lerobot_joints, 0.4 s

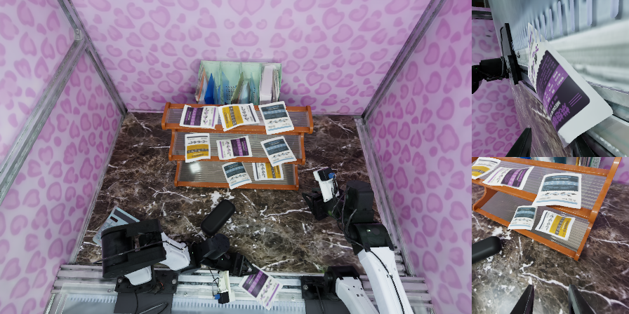R joints 4 44 39 -34 -25 -9, 250 -217 203, 67 47 -58, 49 -86 -14, 34. L joints -71 95 16 44 25 108, 42 -32 25, -16 -83 -53, 11 52 -85, 36. Camera -97 1 973, 52 2 -85, 4 -100 -1
{"right_j1.pos": 4.4, "right_j2.pos": 43.6, "right_j3.pos": 39.0, "right_j4.pos": -34.1, "right_j5.pos": -25.1, "right_j6.pos": -9.4, "right_grip.pos": 38, "left_j1.pos": -71.3, "left_j2.pos": 95.3, "left_j3.pos": 16.0, "left_j4.pos": 44.0, "left_j5.pos": 25.2, "left_j6.pos": 108.2, "left_grip.pos": 40}

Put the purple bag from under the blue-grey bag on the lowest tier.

{"right_j1.pos": 4.4, "right_j2.pos": 43.6, "right_j3.pos": 39.0, "right_j4.pos": -34.1, "right_j5.pos": -25.1, "right_j6.pos": -9.4, "right_grip.pos": 38, "left_j1.pos": -71.8, "left_j2.pos": 93.7, "left_j3.pos": 16.4, "left_j4.pos": 40.6, "left_j5.pos": 24.7, "left_j6.pos": 108.1, "left_grip.pos": 0}
